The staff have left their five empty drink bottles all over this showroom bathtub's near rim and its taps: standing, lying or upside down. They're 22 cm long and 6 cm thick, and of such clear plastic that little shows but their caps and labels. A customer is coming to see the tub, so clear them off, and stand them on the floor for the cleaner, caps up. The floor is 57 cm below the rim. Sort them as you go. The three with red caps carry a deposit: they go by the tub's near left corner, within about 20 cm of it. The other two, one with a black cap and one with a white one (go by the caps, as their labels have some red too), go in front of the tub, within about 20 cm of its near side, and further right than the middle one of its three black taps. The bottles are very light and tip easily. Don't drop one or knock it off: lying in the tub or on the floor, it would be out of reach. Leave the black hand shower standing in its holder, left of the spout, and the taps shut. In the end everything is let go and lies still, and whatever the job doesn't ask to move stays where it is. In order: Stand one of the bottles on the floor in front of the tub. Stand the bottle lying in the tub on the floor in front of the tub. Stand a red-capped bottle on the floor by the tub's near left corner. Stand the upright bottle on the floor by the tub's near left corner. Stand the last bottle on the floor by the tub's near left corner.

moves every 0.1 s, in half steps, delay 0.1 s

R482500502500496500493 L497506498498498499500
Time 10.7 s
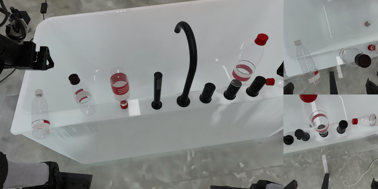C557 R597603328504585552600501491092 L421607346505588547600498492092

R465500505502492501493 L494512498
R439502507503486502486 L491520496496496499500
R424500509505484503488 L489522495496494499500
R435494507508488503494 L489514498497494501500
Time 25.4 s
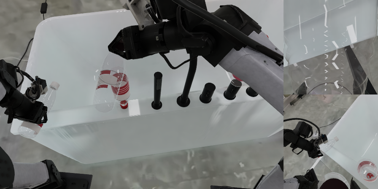C557 R486586338420547537558547566039 L403658328496599514596507474058

R568488496 L517514478492524504490
R567492490503500502490 L517514475492524504490
R573502492503500499490 L519514476492526504490
R587506496502502497490 L521514473492530504490
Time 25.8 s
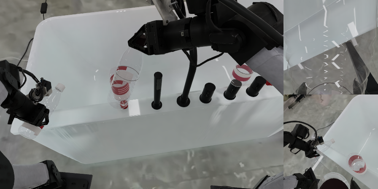C557 R497584339421546540560547565039 L405658327497599514593508464058

R565502493 L517514478493524503490
R563508492505500496490 L519516476492526504490
R569520491506500495490 L519516476491528503490
R585528495504502493490 L522516474491530503490
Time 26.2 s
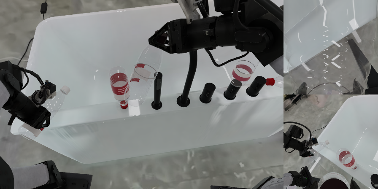C557 R509584340423546544563546563039 L407657326496599513588509453058

R563520492504500493490 L517516478492524504490
R558524489504498493490 L519516479492524504490
R563534489503498492490 L520516477492526504490
R578544492500500490490 L522516474491528503490
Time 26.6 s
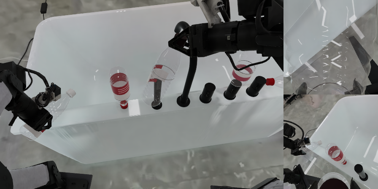C557 R522588340427548548568542560039 L409657325497599512581510442058

R557532490503498492490 L519516476491524503490
R552534487503496492490 L519518479492524504490
R556542485500496493490 L522520479492526504490
R569552487500498490490 L524520475492528504490
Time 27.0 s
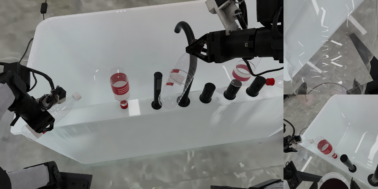C557 R532592340431551550571539558039 L412657324497599511574510434058

R549540488502496494490 L519518476492522504490
R546542485502496494490 L520518477491524503490
R552548484500496493490 L523520477491526503490
R564556483498498492490 L528520476491528503490
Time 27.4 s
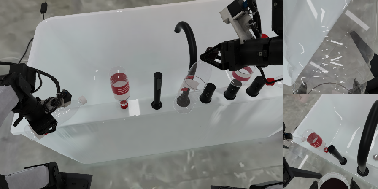C557 R542599340434555552575537556039 L415658323497599511566510425058

R546544485499496494490 L521520476492522504490
R542544485501496496490 L523520477492522504490
R547550484501496496490 L526522476492524504490
R559560484499498494490 L530524477491528506490
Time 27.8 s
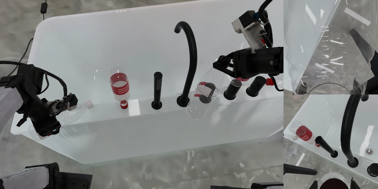C557 R553607339439559553578534552039 L419659322498599510555510417058

R541548486501496496490 L522522479492522504490
R539548485502494497490 L523522477492522504490
R545552484502496497490 L527524477492522504490
R555560487502498494490 L535526478492526504490
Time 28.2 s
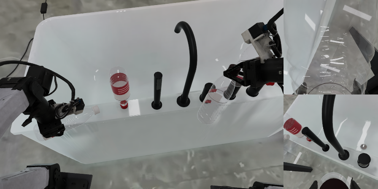C557 R561614338442561554580532550039 L423660321498600509546509411058

R537546489502496497490 L523524480494520505490
R538546490503496495490 L528526480494520505490
R544552491503496495490 L537528481494522505490
R553564493503500492490 L544532482495524504490
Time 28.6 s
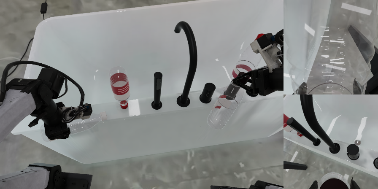C557 R570621337446564555583529548039 L429661320498600508533508406058

R537552496503496495490 L530530481495516504490
R538556494501496496490 L535536480492514504490
R546562497501498496490 L547542481492514504490
R554574495500500493490 L557548481493516503490
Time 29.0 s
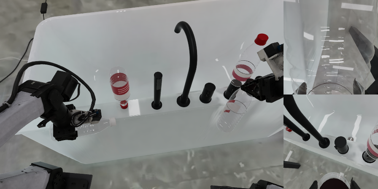C557 R580630337451566557586524545039 L437664320499600508519508402058

R538560494 L539540478493508503490
R536560493501498496490 L537542477493504503490
R545564494501498496490 L545546480494502501490
R553576493499500494490 L555552477493504500490
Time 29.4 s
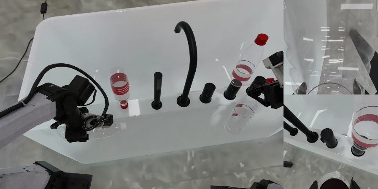C557 R588638337456568558588520544039 L446668320501600509511509401058

R537562491 L537544474492500502490
R534562492499498497490 L537544474491496499490
R542566492501500496490 L546548475492496497490
R550580490498500496490 L557554473491496496490
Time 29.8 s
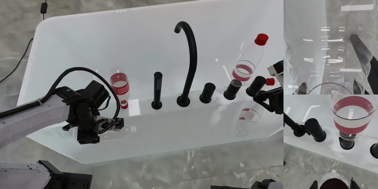C557 R595646337459569559589517542039 L453672320502599510509510401058

R532564488 L537546470488496499490
R531564490498498499490 L536546469489494498490
R537568491502500497490 L544548474491494496490
R546582490499502497490 L553554471491494496490
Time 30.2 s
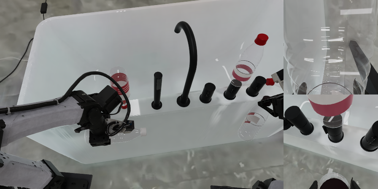C557 R603654338462570560590513541039 L462677320506599510509509401058

R527568485 L533546469489492498490
R526566486499500502490 L536542471491492496490
R531570490502502501490 L543544476492492494490
R538584490 L552554473492494494490
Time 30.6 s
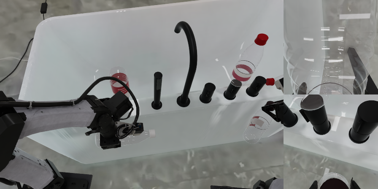C557 R611664338466571562592510539039 L471682319509599509511508401058

R519570486498502506490 L538542475492494497490
R518568488501502506490 L539540478493494496490
R523568491504502505490 L549540485495494494490
R528582487502504508490 L561544486496494492490
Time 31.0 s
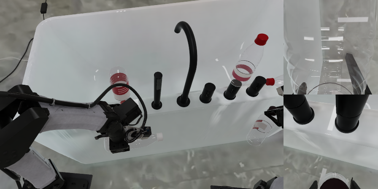C557 R619675339470571564593507535039 L479689317513599508512507401058

R513566485500502510490 L545536484496496495490
R512562486504502508490 L546534485496496495490
R518566491507502507490 L551538489497496493490
R521582487506504509490 L563546489498496492490
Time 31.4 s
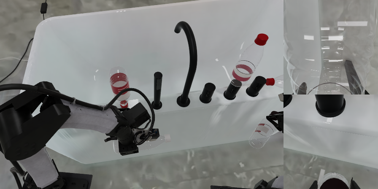C557 R625684339472570566594507533039 L486693317516598509513507401058

R507566486504502512490 L542538485496498495490
R511560491506502509490 L541540486495498497490
R521560497510504507490 L547542491497498493490
R529572496510506507490 L561548493500500493490
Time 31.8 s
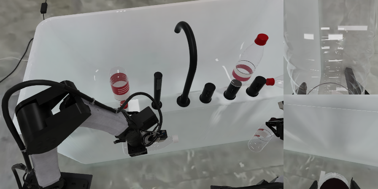C557 R629696338473569567595508530039 L495699318520597510514507401058

R521552497508504506490 L539540485
R524550500509504504490 L541540486498498496490
R532554502511504502490 L547544491500498493490
R537570499511508505490 L556550492501500491490
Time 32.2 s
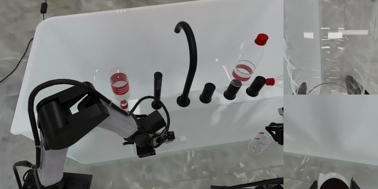C557 R635707338476567570596507526039 L503704319525596511514508401058

R522554493508506506490 L535544488
R519552494508506506490 L535544488499500497490
R527556499509508504490 L544546491501498496490
R534570496511510505490 L553554493502500494490
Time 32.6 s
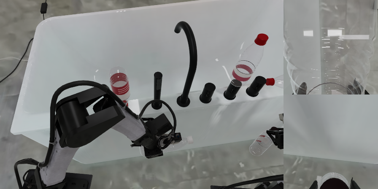C557 R642718338481565574597503522039 L513710320530594513513510401058

R518556491506508509490 L534546489
R515556488506508509490 L531546490501498496490
R523560494508510506490 L541548494502498494490
R530574491510512507490 L551556493503498492490
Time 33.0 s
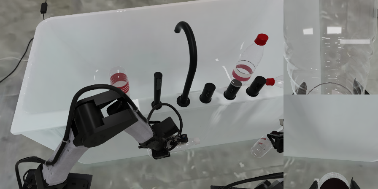C557 R646727338485564576598502518039 L519715321534593515514510401058

R512560486507510512490 L532548488
R510560485508510510490 L531550487499498497490
R514562490508508506490 L539550493502498494490
R519576486508510506490 L551558493503498492490
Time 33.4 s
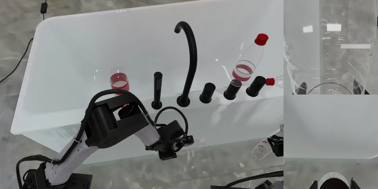C557 R651738337489562578599501513039 L527721322539591516514511402058

R506562485506508509490 L529550486
R501564484506508509490 L531552487501498496490
R503568488507508507490 L540554491503496492490
R504580483508508506490 L551562493501496491490
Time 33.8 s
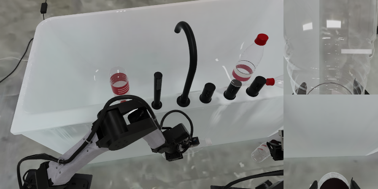C557 R656750336494560580600499508039 L537728324545587518515512402058

R492560483506506509490 L526552486
R487558484505504511490 L529554486501496496490
R491558492507504507490 L546558490504496491490
R494560491507504504490 L550562490504496491490
